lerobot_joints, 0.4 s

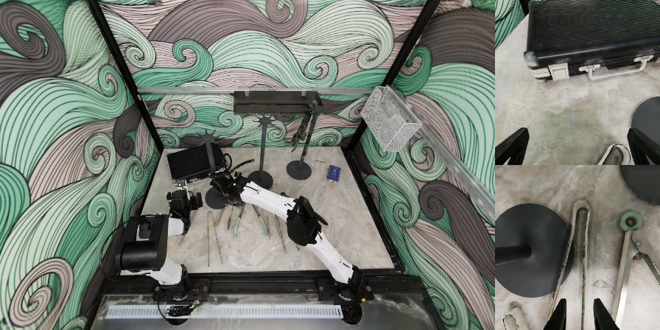R joints 56 142 130 -60 17 62, 351 124 70, 41 8 -91, -12 -98 -14, 25. L joints 3 90 23 35 -7 -4, 377 343 64, 85 16 -51, 18 -98 -1, 94. Camera -130 60 887, 65 0 -76, 0 -100 0
{"right_j1.pos": 55.8, "right_j2.pos": 142.2, "right_j3.pos": 130.2, "right_j4.pos": -60.5, "right_j5.pos": 16.8, "right_j6.pos": 62.1, "right_grip.pos": 27, "left_j1.pos": 3.2, "left_j2.pos": 89.7, "left_j3.pos": 23.4, "left_j4.pos": 35.0, "left_j5.pos": -6.8, "left_j6.pos": -3.6, "left_grip.pos": 100}

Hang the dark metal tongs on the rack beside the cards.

{"right_j1.pos": 55.4, "right_j2.pos": 142.5, "right_j3.pos": 124.8, "right_j4.pos": -54.3, "right_j5.pos": 16.6, "right_j6.pos": 62.5, "right_grip.pos": 26, "left_j1.pos": 3.2, "left_j2.pos": 89.7, "left_j3.pos": 23.4, "left_j4.pos": 35.0, "left_j5.pos": -6.8, "left_j6.pos": -3.6, "left_grip.pos": 100}
